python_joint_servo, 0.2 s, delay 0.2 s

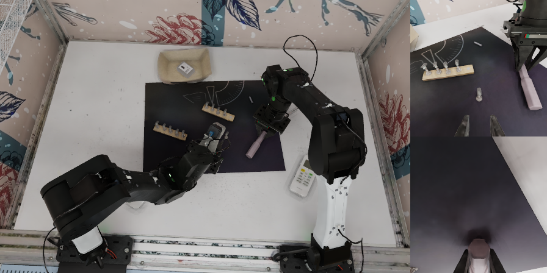R joints 15 131 103 -72 -11 46, 373 -169 21, -23 14 -96, -53 -85 0, 19. L joints -54 103 38 37 -20 -10, 312 -19 82, 78 -46 -43, -51 -86 0, 21. Camera -41 17 891, 42 0 -91, 5 -100 2
right.servo_j([0.265, 2.292, 1.799, -1.256, -0.191, 0.811])
right.gripper.move(0.019)
left.servo_j([-0.941, 1.792, 0.672, 0.652, -0.355, -0.180])
left.gripper.move(0.021)

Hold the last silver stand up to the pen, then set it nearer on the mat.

right.servo_j([0.265, 2.292, 1.799, -1.257, -0.190, 0.811])
right.gripper.move(0.040)
left.servo_j([-0.940, 1.792, 0.672, 0.648, -0.355, -0.180])
left.gripper.move(0.022)
